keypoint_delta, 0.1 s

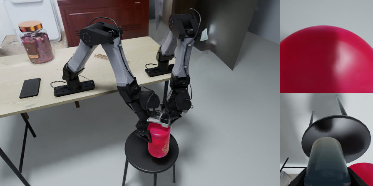R 148 711 682, -23 97 -9, 38 1 -92, 65. L 65 662 543, 45 86 -23, -44 -1 -90, 92. Camera 565, 0 62 79, 100 0 0

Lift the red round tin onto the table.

R500500500504500489496500510 L478459506510506522482505511
